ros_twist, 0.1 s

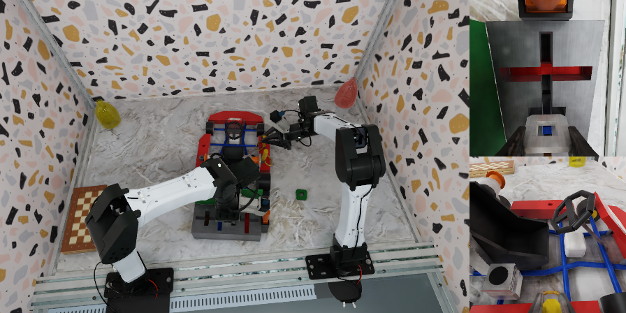R 428 -125 96, 11 91 -40, 99 -12 -2, 14. L 151 11 101, -4 -12 -99, -99 14 2, 36. Camera -157 17 910, 54 -3 -84, -8 -100 -2

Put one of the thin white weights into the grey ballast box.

right_twist: {linear: {x: 0.003, y: 0.000, z: -0.032}, angular: {x: 0.00, y: 0.00, z: 0.00}}
right_gripper: {position: 0.000}
left_twist: {linear: {x: -0.001, y: 0.002, z: -0.020}, angular: {x: -0.09, y: -0.06, z: 0.00}}
left_gripper: {position: 0.025}
